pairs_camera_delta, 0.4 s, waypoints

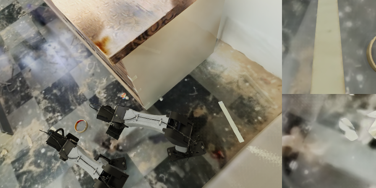R -119 171 1016, -15 33 93, 47 -80 36, 91. L -403 266 1061, -38 10 92, 53 -79 31, 25. Camera 1107, -20 -43 -88

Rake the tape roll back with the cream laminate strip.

R: position x=-54 y=-6 z=+33 rotation rx=+3.3 ry=-7.0 rz=-3.9 grip=+1 | L: position x=-41 y=+16 z=+39 rotation rx=+5.6 ry=-10.2 rz=-2.8 grip=-24
